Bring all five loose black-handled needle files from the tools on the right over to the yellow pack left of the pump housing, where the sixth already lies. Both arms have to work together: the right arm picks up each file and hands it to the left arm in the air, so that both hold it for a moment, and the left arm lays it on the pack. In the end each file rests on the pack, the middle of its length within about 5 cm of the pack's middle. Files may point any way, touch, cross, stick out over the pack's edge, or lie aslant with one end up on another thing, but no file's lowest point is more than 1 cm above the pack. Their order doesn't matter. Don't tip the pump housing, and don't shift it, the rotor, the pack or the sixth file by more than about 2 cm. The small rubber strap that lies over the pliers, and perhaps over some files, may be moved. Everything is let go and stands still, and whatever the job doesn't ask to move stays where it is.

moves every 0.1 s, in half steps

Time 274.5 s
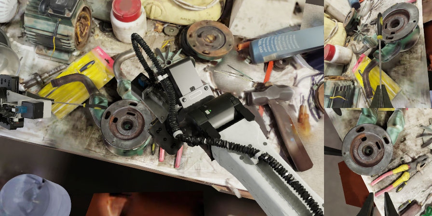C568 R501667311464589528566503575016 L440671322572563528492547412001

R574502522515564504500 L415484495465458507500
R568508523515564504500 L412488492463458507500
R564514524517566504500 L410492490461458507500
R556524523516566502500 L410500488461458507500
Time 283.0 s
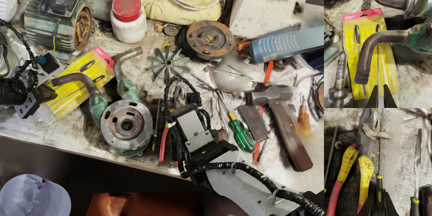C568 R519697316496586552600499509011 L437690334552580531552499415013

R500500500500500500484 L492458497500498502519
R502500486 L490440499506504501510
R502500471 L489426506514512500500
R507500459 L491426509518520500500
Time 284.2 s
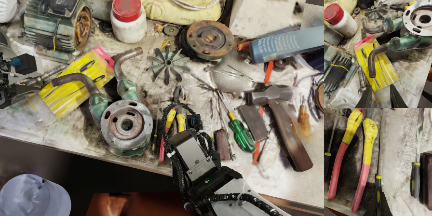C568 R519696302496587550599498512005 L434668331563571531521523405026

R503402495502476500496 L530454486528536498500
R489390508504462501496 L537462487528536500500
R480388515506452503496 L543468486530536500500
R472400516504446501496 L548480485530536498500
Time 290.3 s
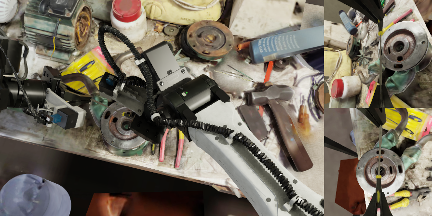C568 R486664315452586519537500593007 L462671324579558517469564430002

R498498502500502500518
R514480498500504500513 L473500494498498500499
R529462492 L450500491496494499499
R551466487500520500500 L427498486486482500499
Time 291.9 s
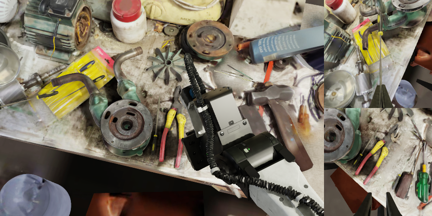C568 R520671306478588542589501545021 L414669317558572537527526407002

R567546501508560499500 L441560482461464497499
R559550504508562499500 L460578487461462497499
R553554505510562499500 L474596487461458495499
R542550508510550499500 L483606496467462498499
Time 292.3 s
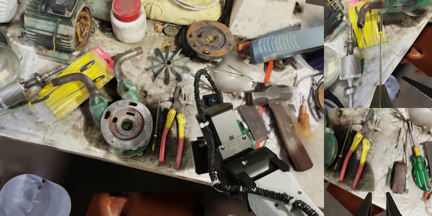C568 R527679305490588547598500520021 L409680313553578533544508411002

R531558508508536497500 L487604506476466501499
R525556505505526495500 L486586514486474502499
R520556501503516495500 L511568535494484503499
R518554500503512495500 L531554552498490502499
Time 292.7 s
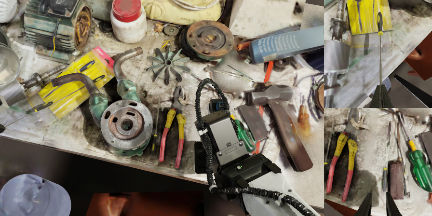C568 R530686306495587549600501509021 L410692314549582531554500416002

R514552500501508496500 L549548562
R514540498501506494500 L555536565502492500499
R516528496501506494500 L556526567502490500499
R515518494501506494500 L558516571502490500499
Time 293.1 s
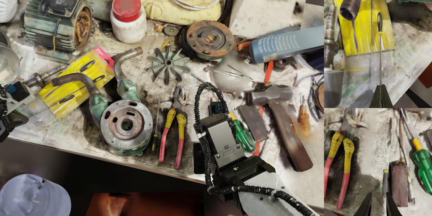C568 R529690307495586550600501508021 L421696321549582529553499415002

R517516494499506492500 L538512557502490500499
R519518489499504492500 L532508560504490499499
R519518489497504492500 L529500565506490501499
R515518490497504492500 L529500567508492501499
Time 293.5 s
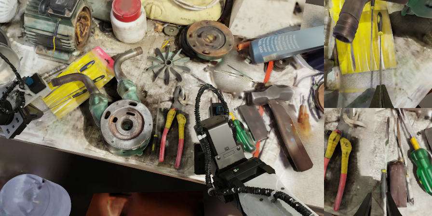C568 R530691306497586551600500507021 L428698326548583529555497416002

R511512494497502494500 L528498559508496501499
R507506495 L519502554506494501499
R503504495 L517502548506496501499
L516504546508496501499
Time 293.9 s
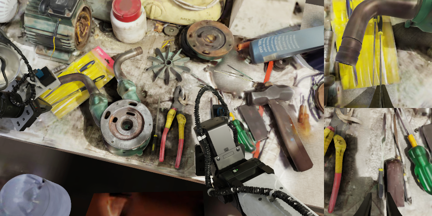C568 R531692306499586550600498506021 L432698329548583529556497417002

L514504543508498501499
L512504543508498501499
L512502543508498501499
L514502543508498501499
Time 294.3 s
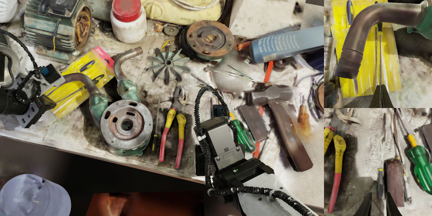C568 R531692306499586550600498506021 L434699332548583530556497417002

L511502539508498501499
L507502533506498501499
L502502530506498501499
L500502528506500501499
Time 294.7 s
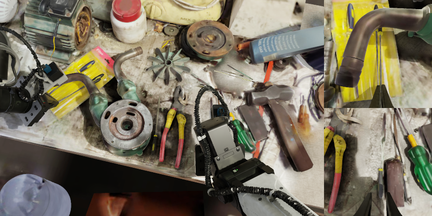C568 R531692306499586550600498506021 L435699332547583530557498418002

L500502528506500501499
L502502528506500501499
L501502522506500501499
L500502514
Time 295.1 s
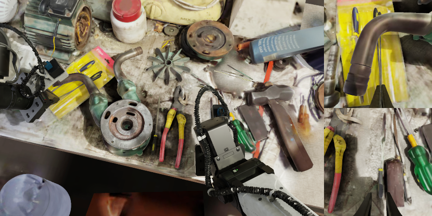C568 R531692306499586550600498506021 L436699335547582532557499418002

L499502508
L499500504
hold
hold
hold
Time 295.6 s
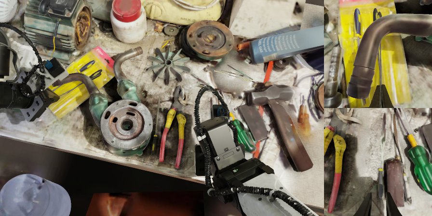C568 R531692306499586550600498506021 L435699336547582532557500418002

R498504498 L498494498500500498514
R498510498 L497488496502500498509
R496512499 L495486497501500496505
R496514501 L497480494
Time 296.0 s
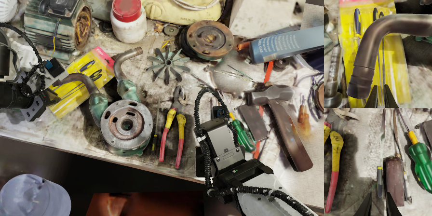C568 R532694305500587549600497506021 L435699336547582532557500418010

R495512505 L497474492503502494500
R493508507 L497472492503502494500
R493512507 L497466490505502491500
R495518505 L498464488505504491500
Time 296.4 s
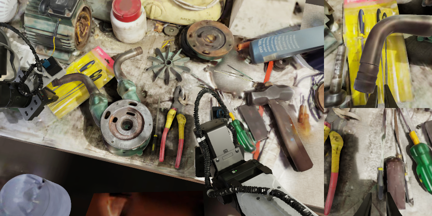C568 R531694306499587550600498506021 L434698337547581534558501418010

R496520503 L500464486505504489500
R500500500 L500500500500500500500
R500500500500500500500 L500500500500500500500
R499494504
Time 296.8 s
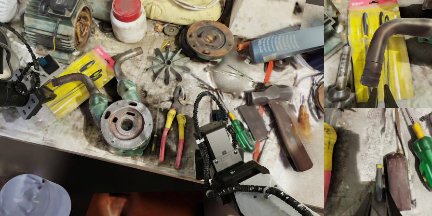C568 R532697304500588548600497506021 L434697337547581536558502419010

R497494505
R497494505
R495494511
R494496517
R493496521
R493494521
R493492519
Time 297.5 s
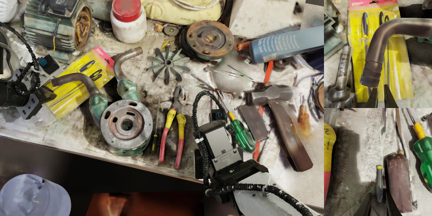C568 R532697305500588548600496506021 L434697337547581536558502419010

R492492517
R492492517
R492492517
R492492517
R494492513
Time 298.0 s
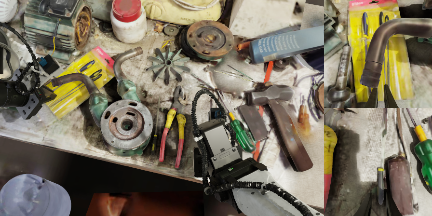C568 R531697306500588548600497506021 L434697337547581536558502419010

R495492509
R497494506
R497494506
R497496505
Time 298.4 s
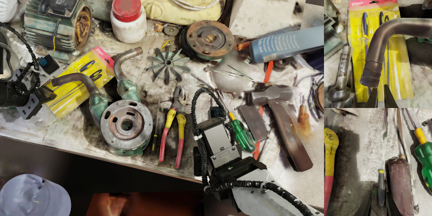C568 R531697306500588548600497506021 L434697337547581536558502419010

R497496505
R498498502
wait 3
R498502500
R498504500
R498506500
R500510500
R500510500
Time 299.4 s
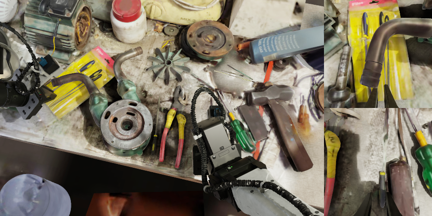C568 R531697307500587549600497506021 L434697337547581536558502419010

R500508498
R499506496
R502504498
R502506498
R502506498
R499506496
